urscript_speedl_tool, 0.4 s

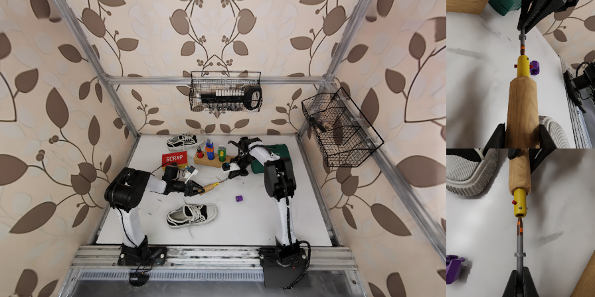R 31 834 487, -57 78 -25, -41 -1 91, 6. L -121 856 423, 96 29 -1, 20 -71 -68, 30. Camera 912, -1 77 63, 100 1 0

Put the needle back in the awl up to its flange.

speedl(in_tool([0.009, 0.001, 0.010, 0.00, 0.00, 0.00]), a=5) # right
rq_move(255) # right
speedl(in_tool([0.000, 0.000, 0.000, 0.00, 0.00, 0.00]), a=5) # left
rq_move(255) # left
